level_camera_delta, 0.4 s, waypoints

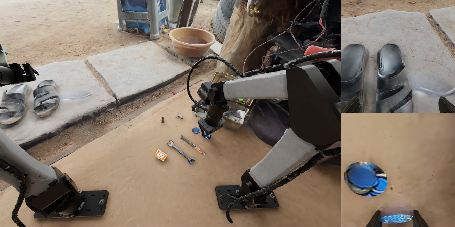R 191 527 350, 3 100 -1, 85 -2 53, 37. L -578 367 492, -23 59 77, 94 -8 34, 93. Camera 541, 4 75 66, 100 -5 0

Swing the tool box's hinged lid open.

R500457494496500500519 L500500500
